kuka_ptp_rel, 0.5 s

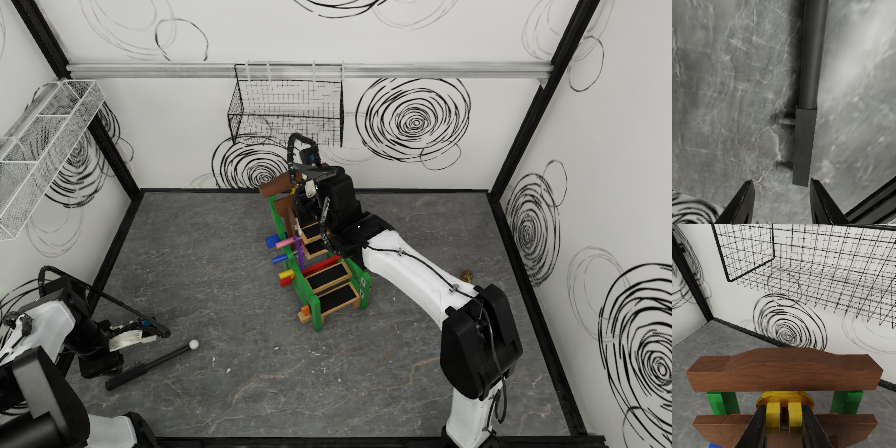R joints 35 104 90 -6 8 3, 469 6 303, 84 44 -33, 46 -89 0, 22. L joints 30 80 46 -56 -1 91, 180 416 60, 1 0 -100, -87 -49 -1, 41. Camera -125 -53 897, 64 -1 -77, -1 -100 1

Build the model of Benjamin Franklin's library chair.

R: PTP_REL {A1 -0.04, A2 0.01, A3 0.08, A4 -0.13, A5 -0.17, A6 -0.06}
R: GRIP(17.1)
L: PTP_REL {A1 0.01, A2 0.24, A3 0.16, A4 -0.22, A5 0.03, A6 -0.25}
L: GRIP(41.7)
